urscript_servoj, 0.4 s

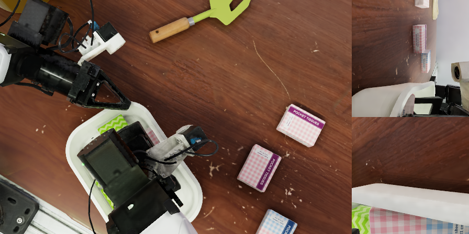R joints 67 111 73 -30 17 93, 209 79 47, 40 21 -89, -41 -83 -38, 82. L joints 2 95 36 -13 71 -13, 262 155 75, 12 -94 -32, -3 -33 94, 4. Camera 157 -6 760, 18 10 -98, 49 -87 0
servoj([1.1753, 1.9302, 1.2690, -0.5167, 0.3016, 1.6220]) # right
rq_move(40) # right
servoj([0.0333, 1.6603, 0.6225, -0.2346, 1.2326, -0.2234]) # left
rq_move(245) # left

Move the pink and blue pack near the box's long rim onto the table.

servoj([1.1744, 1.9694, 1.2796, -0.5213, 0.3060, 1.6307]) # right
servoj([0.0349, 1.6630, 0.6179, -0.2376, 1.1816, -0.2285]) # left
rq_move(244) # left
